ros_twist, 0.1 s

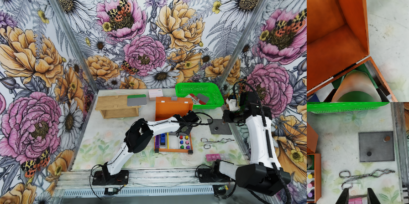R 250 -367 249, 46 -4 -89, -9 -100 0, 25. L 291 -163 74, 42 -29 -86, -56 -83 1, 49. Camera -155 65 881, 65 -2 -76, -2 -100 0

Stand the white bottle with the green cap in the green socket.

right_twist: {linear: {x: 0.000, y: 0.000, z: 0.000}, angular: {x: 0.00, y: 0.00, z: 0.00}}
right_gripper: {position: 0.025}
left_twist: {linear: {x: -0.018, y: 0.016, z: 0.027}, angular: {x: 0.00, y: 0.00, z: 0.00}}
left_gripper: {position: 0.066}
